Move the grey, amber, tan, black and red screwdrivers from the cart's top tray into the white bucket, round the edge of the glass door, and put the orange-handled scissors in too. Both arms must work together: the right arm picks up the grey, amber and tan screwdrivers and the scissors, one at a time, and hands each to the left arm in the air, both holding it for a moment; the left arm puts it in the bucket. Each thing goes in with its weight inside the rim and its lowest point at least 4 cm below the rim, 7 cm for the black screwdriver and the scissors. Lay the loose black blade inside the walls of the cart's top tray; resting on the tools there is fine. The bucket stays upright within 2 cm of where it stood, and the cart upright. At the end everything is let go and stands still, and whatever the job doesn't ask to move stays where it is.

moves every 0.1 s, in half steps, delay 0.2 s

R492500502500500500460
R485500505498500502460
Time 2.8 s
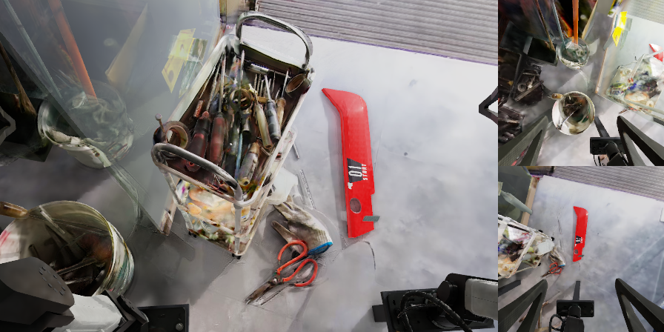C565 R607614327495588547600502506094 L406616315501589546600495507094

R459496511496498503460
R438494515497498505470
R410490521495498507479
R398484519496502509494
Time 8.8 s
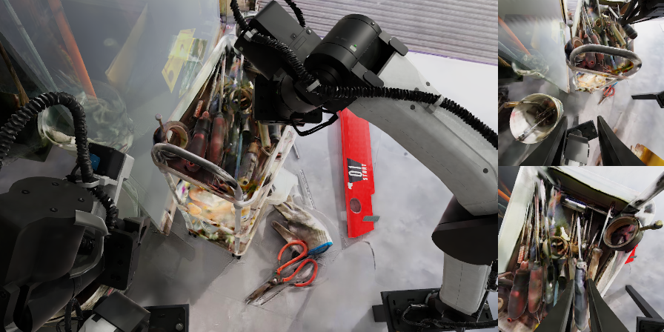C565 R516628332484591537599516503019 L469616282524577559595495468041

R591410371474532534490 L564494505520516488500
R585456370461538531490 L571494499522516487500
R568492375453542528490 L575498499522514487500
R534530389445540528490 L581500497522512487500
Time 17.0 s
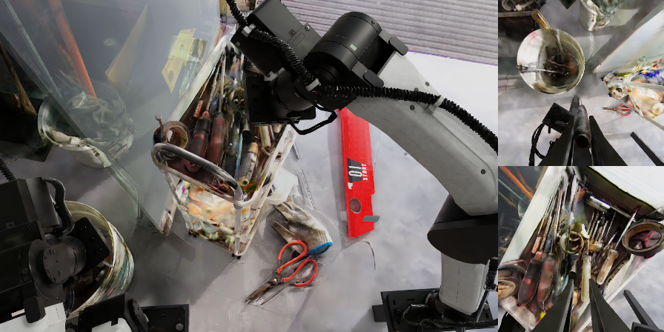C565 R510627332476590536597518519022 L433651278482595524574497567020

R489492525513504501500 L398570499488468484490
R493498518508502500500 L407582495493474485490
R496500509 L438604495498482488490
L465624497499490488490
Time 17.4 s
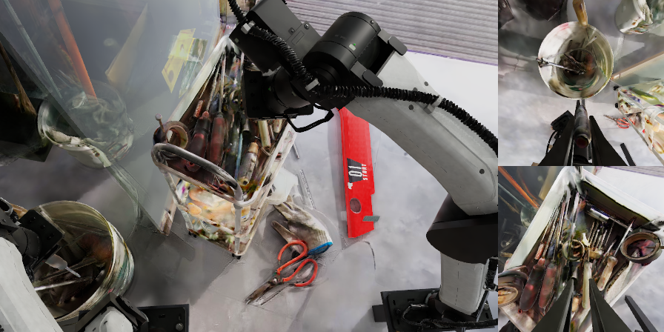C565 R509627335476588542597517519022 L413660277482598509556502583020

L492640502502498489490
L503642505502500489490
L506636509505502493490
L506630509507502494490
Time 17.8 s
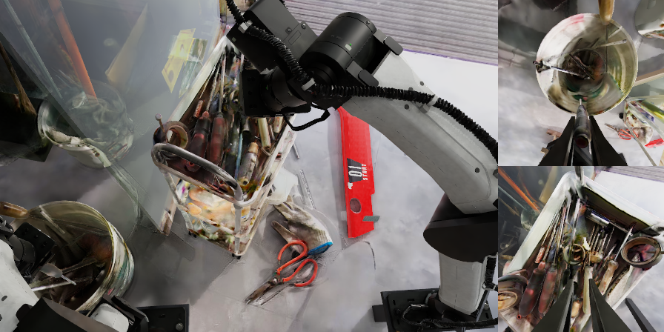C565 R509626336476587543597517519022 L408680275484599506551503586020

L506610511507502494490
L508592509507500494490
L506578509507500494490
L513574505507500494490
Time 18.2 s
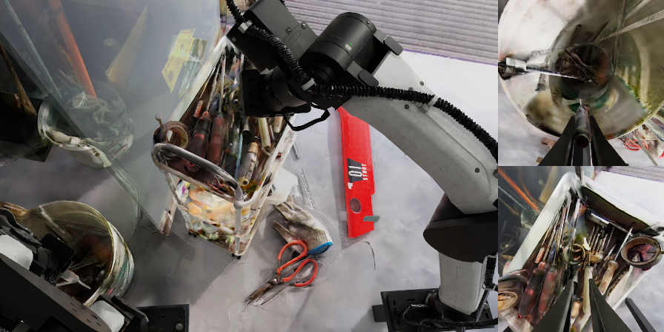C565 R509626336476587543597517519022 L407697276484599506552503585020

L520564500504500491490
L526554497504500489490
L526536497504500489490
L529528494501500487490
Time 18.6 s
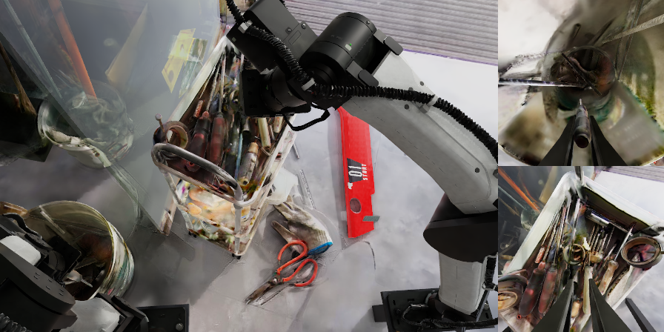C565 R509626336476587543597517519022 L405705277481598508552503586020

L535524491501500484490
L540524486498500482490
L544524485498500480515
L543524483498500480515
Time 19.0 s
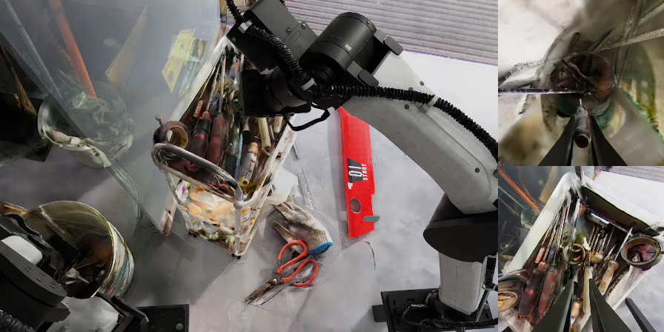C565 R509626336476587543597517519022 L403706279478597510552503586020

L542520485496500482512
L532514489499500484500
L523508495499502488500
L518504496500502492500
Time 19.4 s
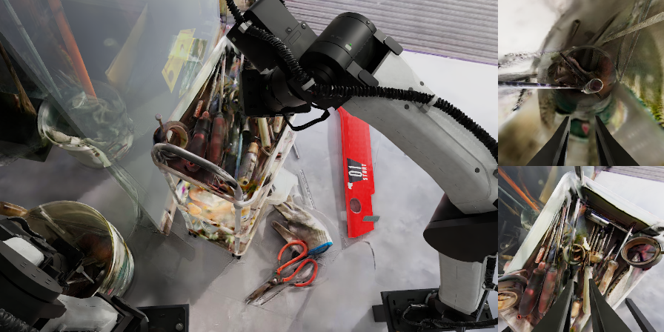C565 R509626336476587543597517519022 L406708277483598509551501586033

L514502497
L507502496
L504500497
hold
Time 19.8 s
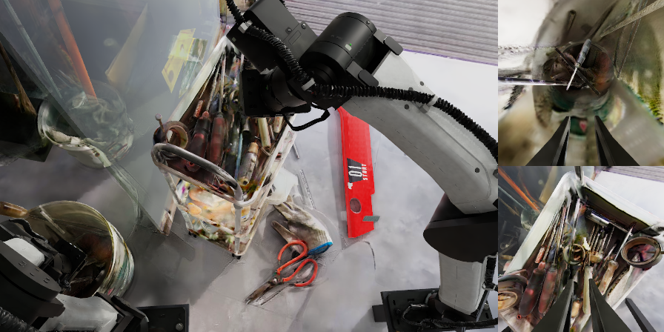C565 R509626336476587543597517519022 L408709277486599509552499586033

hold
hold
hold
R504508497498502498500 L498490500500498500507
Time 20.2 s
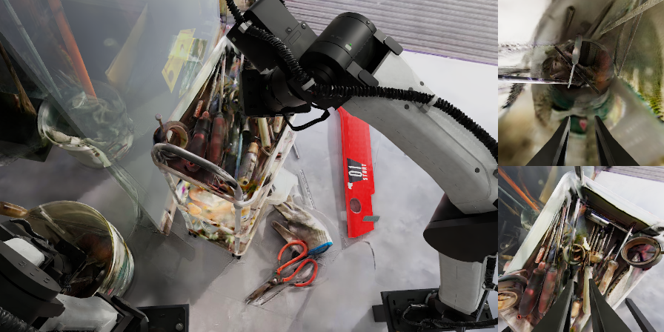C565 R509626336476587543597517519022 L408709277487599509552499585033

R505516497495504497500 L498480500500498500507
R509532494492506493500 L496450501
R511542494490506492500 L491422506
R509546494490506492500 L484396510503498505500
R504540497491506494500 L486386509
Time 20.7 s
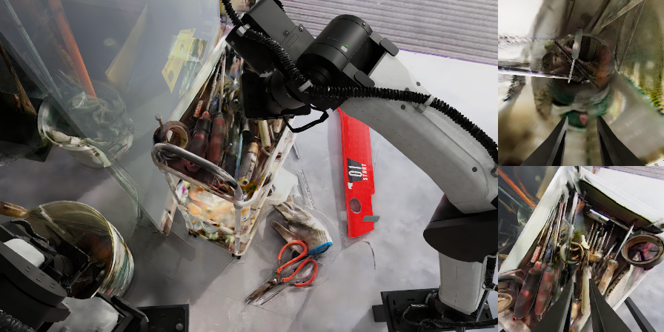C565 R510631335480589540597514518022 L410705276488599508552499585040

R500530500493506495500 L503388504500502500500
R498528502495506497500 L520390498498504498500
R498528502495506497500 L541396500498510498500
R499528504495504497500 L554398505500516500500
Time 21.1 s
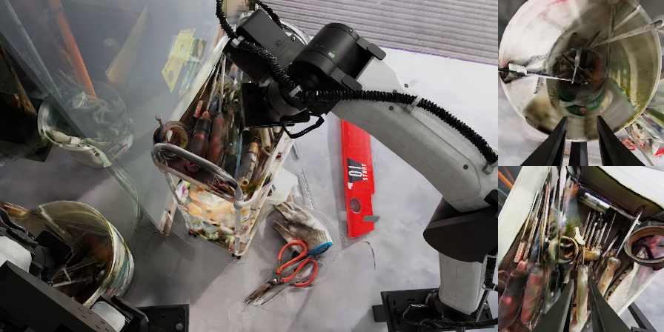C565 R511634335483591538598512517022 L408688277484598511552499585040

R497522505497504496500 L572410512501522504500
R495520505 L581418514503524505500
R495518505 L588430508506526507500
R495520505 L586434502508526509500
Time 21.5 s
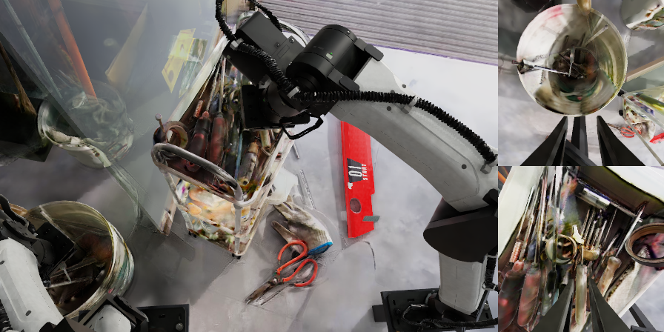C565 R511635334484591537598511517022 L418675279485598515564499577040

R497516505498504498485 L585436498513528512500
R497508505500504500485 L585436495517528511500
R499500504500502502492 L580434489519530510500
R498500502500502500492 L573434487520530510500
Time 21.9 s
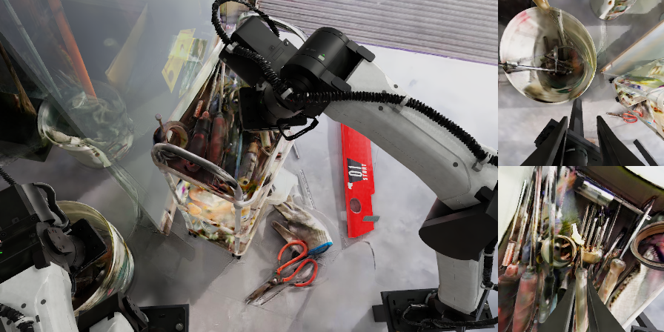C565 R511637335485592536598510516015 L434668280487596524580496560040

R500492502500502502492 L565434486522530508500
R500482500503502504490 L559436488524530505500
R503460495504500509490 L550438494525528503500
R506438491505500513490 L547438498527530501500
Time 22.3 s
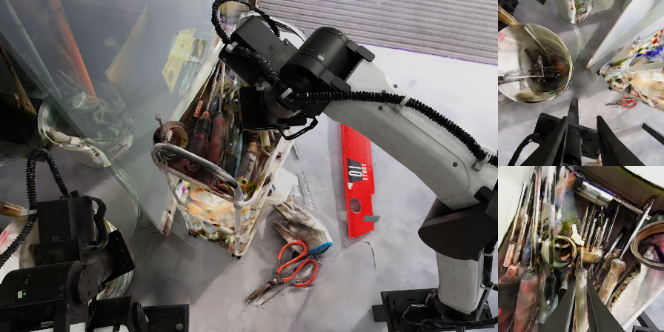C565 R511637335485592536598511515015 L448660278494593536593492536040

R516410478504504520490 L544436505529530500500
R525386464503506526490 L545434511530530498500
R548380437496514529490 L548432514532530495500
R569374412489520533490 L551432518531528493500
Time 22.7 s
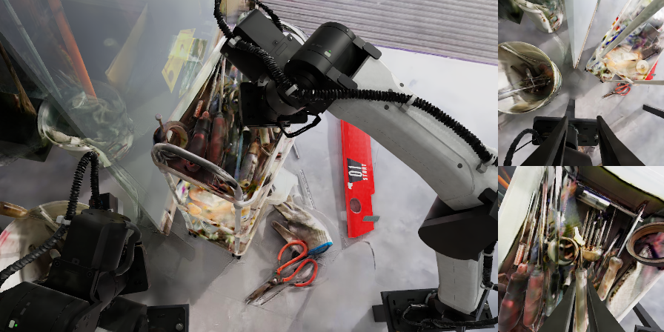C565 R510632334482591537598514513015 L459654276506590542599490508040

R585388388479528535490 L555430519533530491500
R594418372468532533490 L559428520532530489500
R584472366455536528490 L567430519532530489500
R566510366446538524490 L577428517534530487500
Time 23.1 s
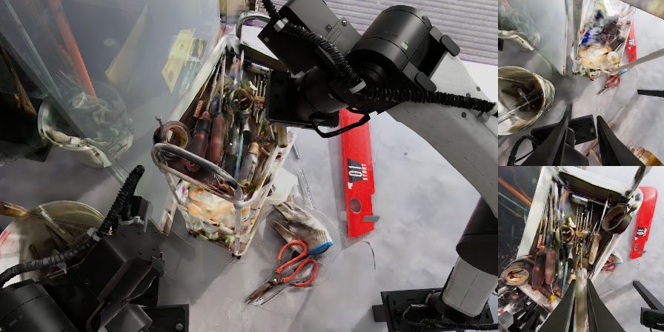C565 R521617322473590534596529499015 L468648275520586547597489480040

R539546373437538521490 L588424512536530484500
R516562380435536522490 L594420511539528480500
R497572390435536524490 L602420507538524476500
R481572398438536527490 L607422504537520474500
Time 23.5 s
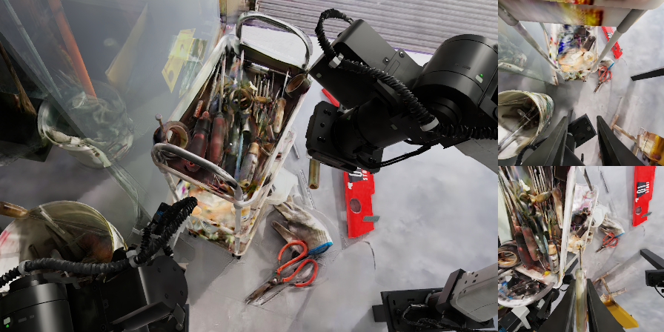C565 R531625304474596512591529470015 L479643272531583547587494452040

R472566406441536531490 L615424504537516474500
R469560409441536531490 L621426503537512472500
R467544421449532529490 L626430504537508472500
R467532431455526530490 L627432502537508472500
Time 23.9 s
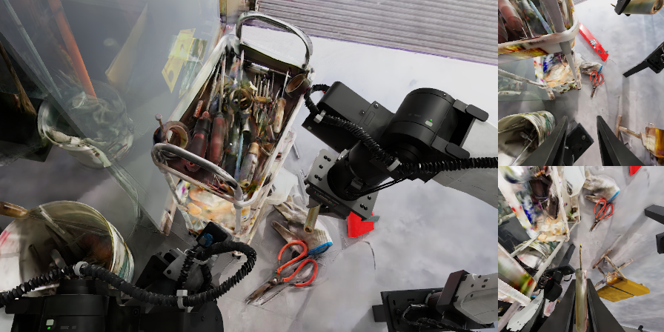C565 R532643291472595487581517444015 L494640270540577550577503436040

R470510447469518527490 L626440504537506474500
R477496458479512525490 L624446507535504474500
R480478472488506521490 L608458520529502473500
R485474479493502518490 L594464529523500473500
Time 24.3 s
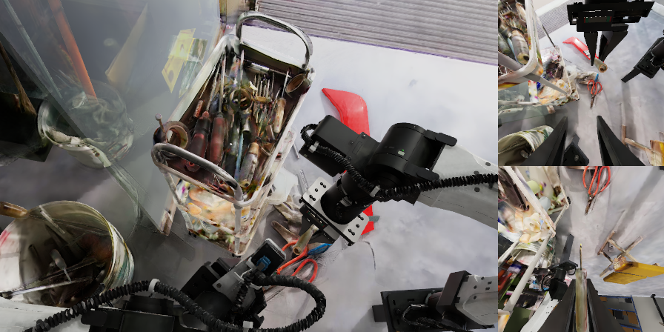C565 R530652283465590474572509431015 L509640269542570557571514431040

R490472482495498515490 L576468539519498472500
R494474481497496513490 L560484545515496476500
R496476480497496513490 L549492539512496481500
R496476482499496513490 L545488531508498482500
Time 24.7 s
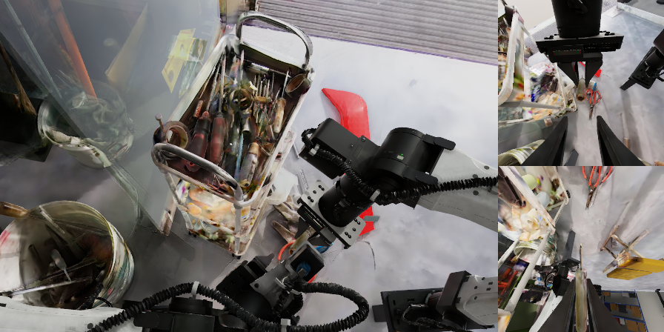C565 R529652283462588473570509429015 L519641272546565561571515431040

R499480484498496511490 L541480518506500480500
R499488488499498506490 L533478510505500483500
R501498494 L525478503505500483500
L523478503503500485500
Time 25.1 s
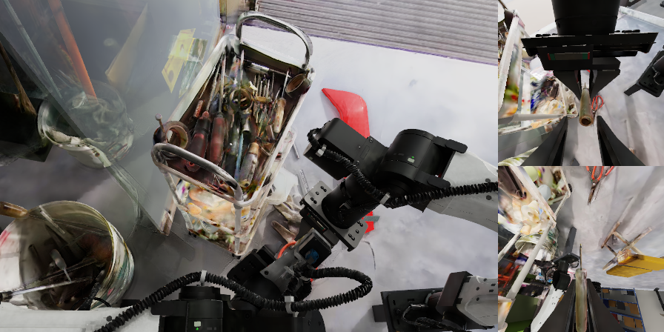C565 R528648281457586473570513430015 L522642276547563562571516431040

L521480504503498485500
L519480504503498485500
L517482505503498487500
L511486504502498491500
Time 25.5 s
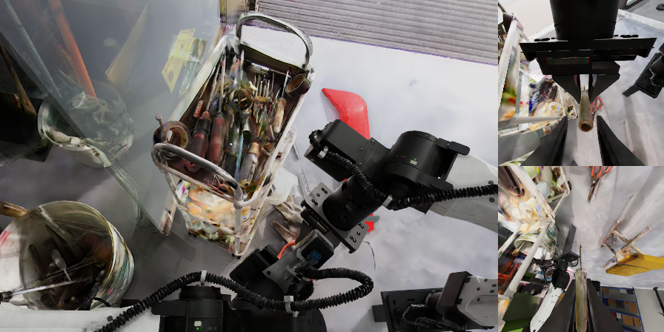C565 R528649281457586472571513430015 L523641276549561562571514431040

L505490503503498495500
L501494504
L499496504
L499498504
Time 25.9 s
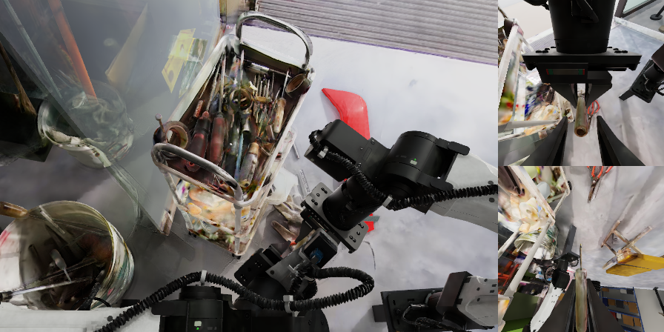C565 R528649281457586472571513430015 L525640276551559562571511431040

L496498503
hold
hold
hold
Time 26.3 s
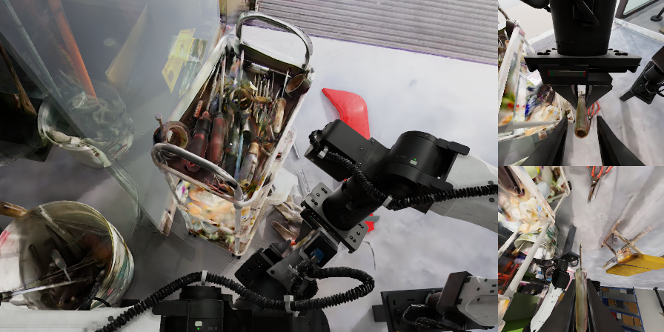C565 R528649281457586472571513430015 L525640276551558563572512432040

hold
hold
L500500498500500500467
L500500498500500500467
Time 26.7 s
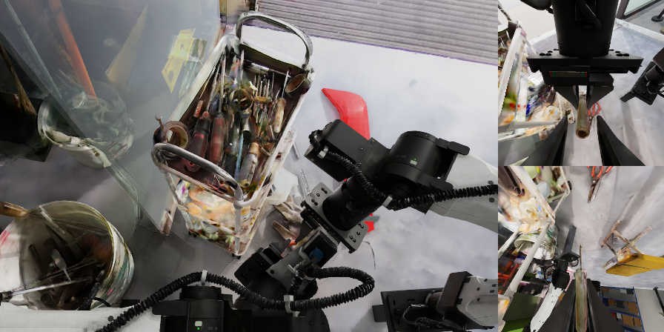C565 R528649281457586472571513430015 L525639276551558564572512432040

L500500500500500500484
L498500500500500500493
L498500500500500500493
L498500500500500500493
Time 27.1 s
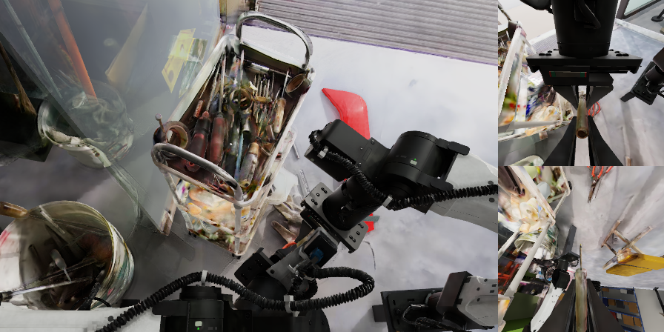C565 R528649281457586472570513430015 L525639276551558564572512432015

L498500500
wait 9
R500500500500500500526
R500500500500500500526
R500500500500500500519
hold
hold
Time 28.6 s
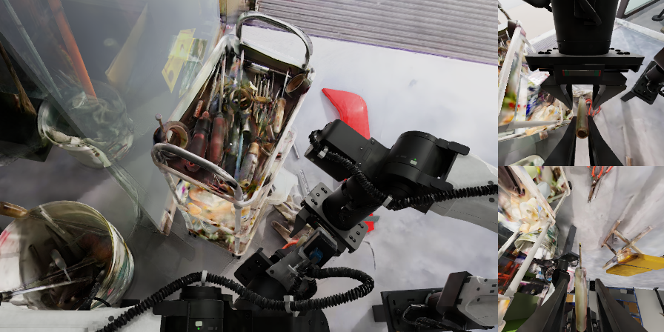C565 R528649281457586472570513430040 L525640276550558564572512432015

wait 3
R505492503
R508484507
R518462517504498499500 L491498496496500499490
R526438527506498499500 L482498493491500498490
R528418557523492493500 L458500484481500496490
R529418580539486484500 L437506474470500494490
R526434595551482471480 L405520465456496493490
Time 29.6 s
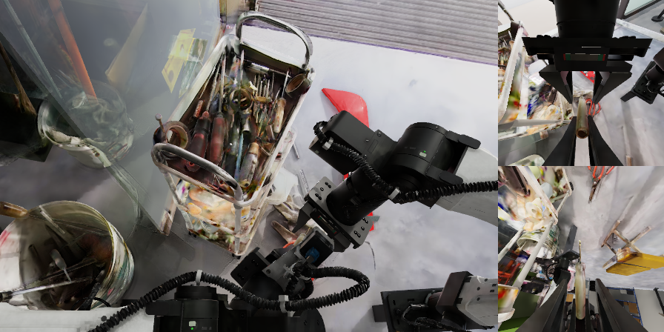C565 R529641284455586476570517431040 L522638276551558563573511432015

R526456603557480461480 L381536460444494495490
R529466610560480455489 L364550467441482500490
R530464614564478454500 L356558475439474503490
R527458617566478454500 L356566487442460506490
